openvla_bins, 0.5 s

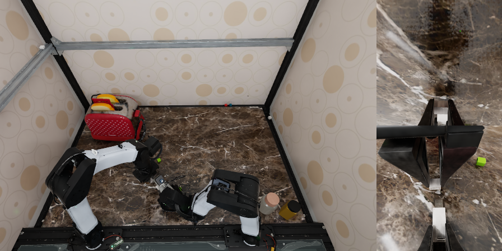R -122 298 866, -58 -9 81, 72 -53 45, 16. L -179 251 889, 8 68 73, 69 -56 45, 16. Camera 867, 0 -65 -76

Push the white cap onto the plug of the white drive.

128 128 128 128 128 128 27 128 128 128 128 128 127 27
